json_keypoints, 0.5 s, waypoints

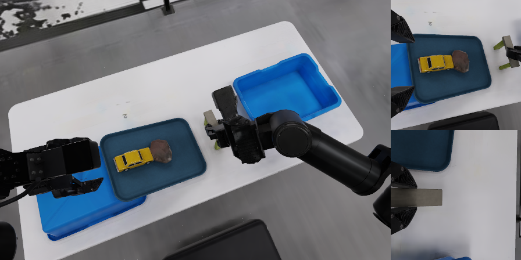R 480 -112 97, 53 3 -85, 5 -100 0, 30. L 428 220 280, 18 -29 -94, -97 13 -22, 65. Camera 237 48 817, 33 -12 -94, -35 -94 0
{"right": {"points": [416.4, -115.1, 198.5, 479.0, -87.1, 96.9, 481.3, -136.7, 96.8]}, "left": {"points": [406.3, 255.2, 393.1, 386.7, 226.1, 270.7, 468.8, 214.7, 289.8]}}

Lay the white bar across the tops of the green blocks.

{"right": {"points": [415.1, -113.5, 195.4, 477.4, -74.8, 94.1, 480.6, -144.8, 93.6]}, "left": {"points": [406.3, 255.3, 393.0, 386.5, 226.2, 270.6, 469.1, 214.9, 289.8]}}
